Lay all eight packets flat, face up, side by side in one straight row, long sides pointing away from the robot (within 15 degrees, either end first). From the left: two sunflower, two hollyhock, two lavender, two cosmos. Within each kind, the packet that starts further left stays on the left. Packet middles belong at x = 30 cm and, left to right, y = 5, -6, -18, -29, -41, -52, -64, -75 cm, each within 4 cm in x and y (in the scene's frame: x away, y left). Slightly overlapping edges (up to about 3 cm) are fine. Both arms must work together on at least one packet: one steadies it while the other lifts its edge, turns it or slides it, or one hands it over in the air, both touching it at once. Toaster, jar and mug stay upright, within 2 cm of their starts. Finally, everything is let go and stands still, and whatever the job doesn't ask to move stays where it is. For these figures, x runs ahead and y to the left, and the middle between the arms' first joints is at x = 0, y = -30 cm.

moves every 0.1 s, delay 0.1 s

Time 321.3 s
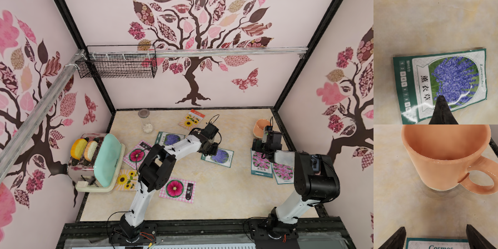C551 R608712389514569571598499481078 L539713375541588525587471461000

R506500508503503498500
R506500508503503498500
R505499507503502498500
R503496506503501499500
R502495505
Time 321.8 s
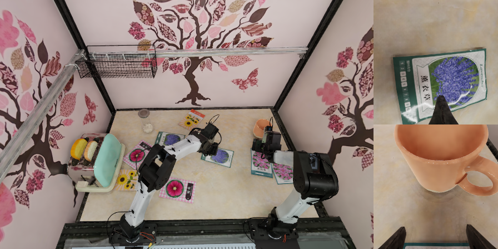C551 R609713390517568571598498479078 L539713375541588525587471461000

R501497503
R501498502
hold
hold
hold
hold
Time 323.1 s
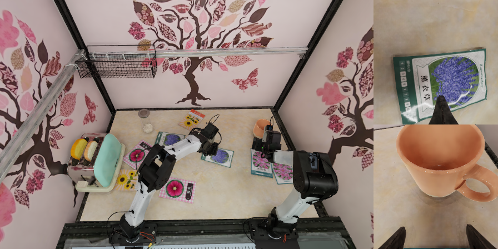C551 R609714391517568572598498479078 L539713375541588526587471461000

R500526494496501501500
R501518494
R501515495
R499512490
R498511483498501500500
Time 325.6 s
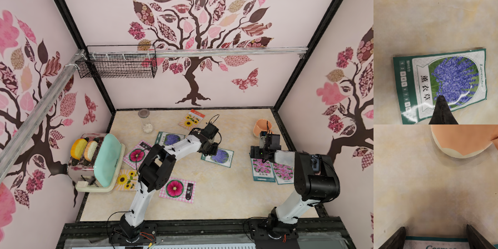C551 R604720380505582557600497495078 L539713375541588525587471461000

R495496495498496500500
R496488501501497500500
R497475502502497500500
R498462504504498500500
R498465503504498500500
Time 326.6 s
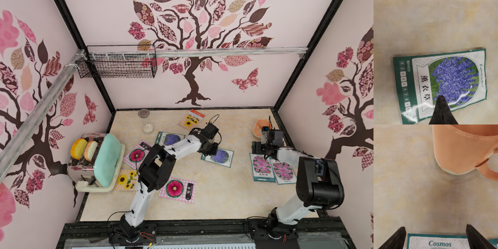C551 R604711382504581559600497496078 L539713375541588525587471461000

R498496496
R499496497
R499498498
R500502498
R500504498
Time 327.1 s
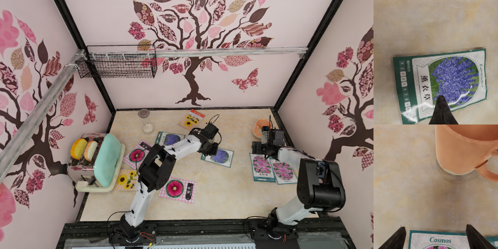C551 R603710381504580560600497498078 L539713375541588525587471461000

R500504498
R500502499
hold
hold
hold
R488494494499499502484
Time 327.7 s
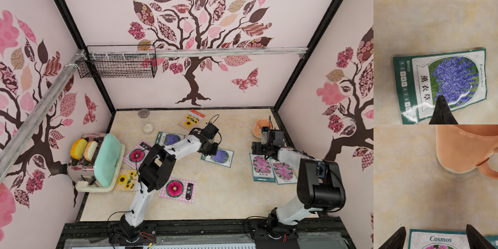C551 R603710381503581559600497498078 L539713375541588525587471461000

R476486488498498504484
R467480484498497506491
R462479482498497508486
R462485480496498509486
R462491478495498509493
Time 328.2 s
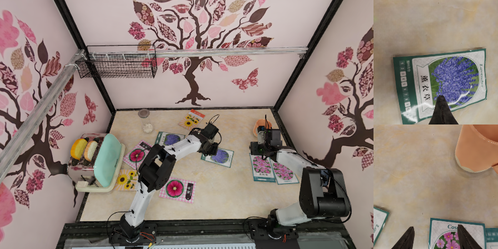C551 R592703376496581559600502505050 L539713375541588525587471461000

R460495477494498510486
R460496476495499510486
R461497477495499510492
R461499477495499510486
R461500478496499510486
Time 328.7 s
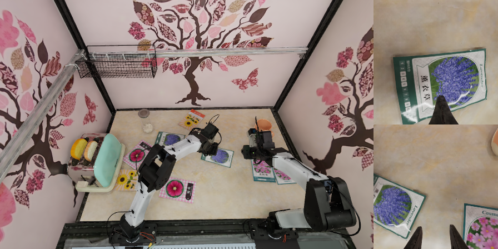C551 R576701368484583554599512511030 L539713375541588525587471461000

R461501479496499510492
R461505480497500510487
R463507482497500509487
R466507485498500509493
R475502493500502508500
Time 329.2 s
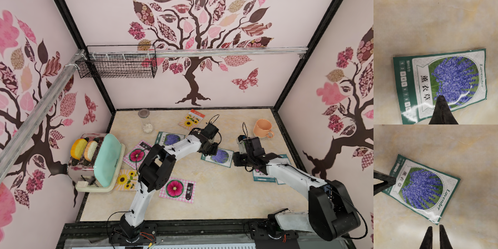C551 R561705358473584547596522516010 L539713375541588525587471461000

R480503499502503507490
R484505501502503506490
R485507501502502505500
R487508501501501504500
R489508502501501504500
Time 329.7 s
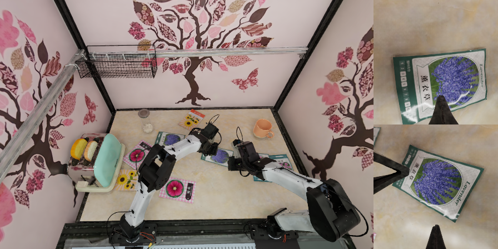C551 R555707355468582547595527516000 L539713375541588525587471461000

R490508502501501503500
R491507502501502503500
R490507502501501503500
R491507502501501503500
R492506503
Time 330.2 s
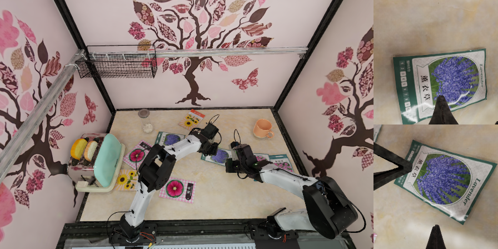C551 R552710354466582547594529517000 L539713375541588525587471461000

R494503503
R495501504
R497501504
R497501503
R497502503
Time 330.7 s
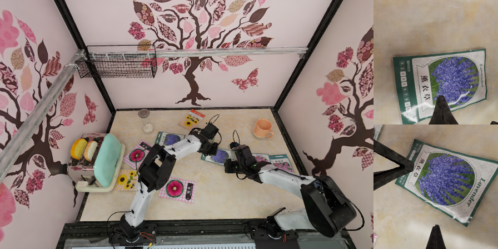C551 R551711354465581548594530517000 L539713375541588525587471461000

R498502502
R499501501
hold
hold
hold
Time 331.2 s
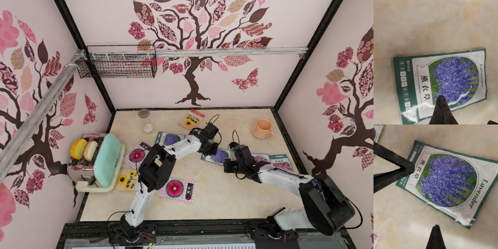C551 R550711355465581548594531516000 L539713375541588525587471461000

hold
R500512498498501499500 L499500501498505504500
R499524497496501498500 L499500502497511508500
R500529496494501497500 L499501503495516511500
R502526496494501497500 L497510502493518513500
R502517500497501498500 L490537496491515514500
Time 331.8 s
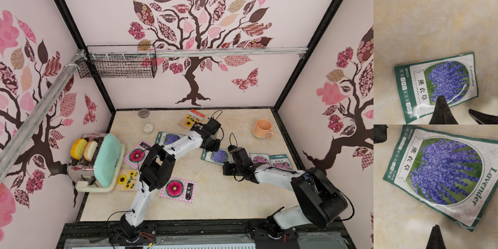C551 R550720352468585542595529514000 L542705378541588524583475451000

R501515501 L486555491489511513500
R502513499 L486557489489508511500
R500500500500500500500 L500500500500500500500
L500500500500500500500
R501500498 L501496501
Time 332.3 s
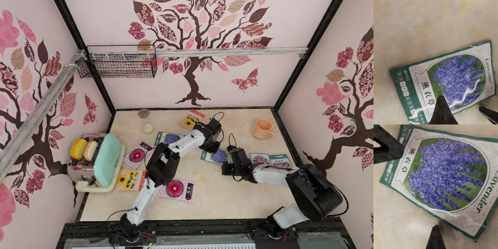C551 R549720354466583544594531514000 L540714377535592516582478446000

R501500498
R501501498
R501501498
R502502497 L497505498501500500500
R502503496498499498500 L495511495502500499500
R502505495498498497500 L493515493504499499500
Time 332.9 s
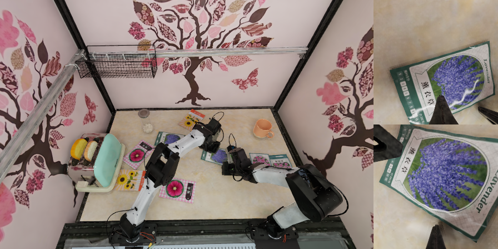C551 R549720354466583544594531514000 L539716375535592516582479446000

R503506495498498497500 L494514495506499498500
R503507494498497496500 L499511500505499498500
R504509493497497495500 L502510505504499498500
R504510492497496495500 L504508506503500499500
R505511491496496494500 L502511503
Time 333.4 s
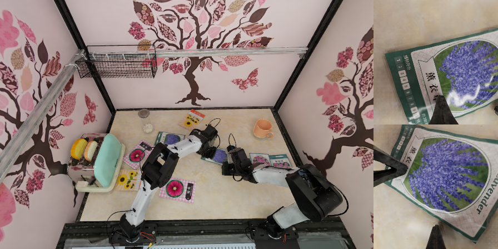C551 R549720354466583545594530515000 L537721373536591519582479446000

R506511492496497495500 L500511501
R508511493496497495500 L499511500
R511511496496498495500 L499510499
R514511498496498496500 L498510499
R516511501495498496500 L498510499
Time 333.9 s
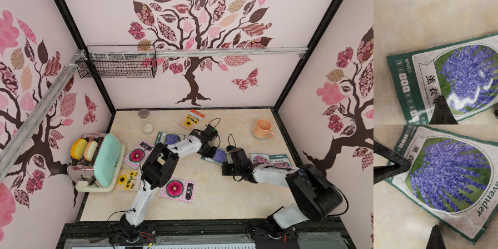C551 R549720354466583544594529518000 L537721374537591520582479446000

R519511504495499496500 L498510499
R520511506496499496500 L498510499
R519511507496499496500 L498510498
R519511508496499496500 L498510498
R518511509497499495500 L499510498
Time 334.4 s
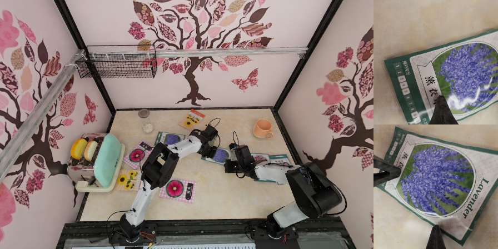C551 R554720358466583543594530517000 L537721374537591521582479446000

R517511509497498496500 L498510497
R516511509497498496500 L498509497
R515511511496499496500 L498509496498500502500
R514511511496499496500 L497509496497500502500
R513511511496499496500 L497509496497500502500
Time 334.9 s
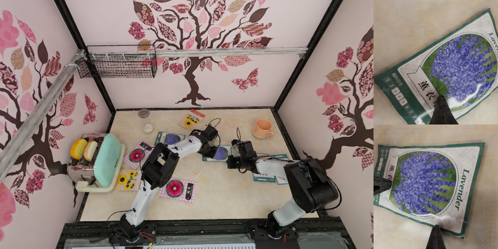C551 R558720364466584543594529518000 L537721375537591521582479446000

R512511511497499496500 L497508496497500502500
R511511512497499497500 L497508496497500502500
R511512513497499497500 L497508496497500502500
R509512514497499497500 L496508495497500502500
R508512514497500497500 L496508495497500502500
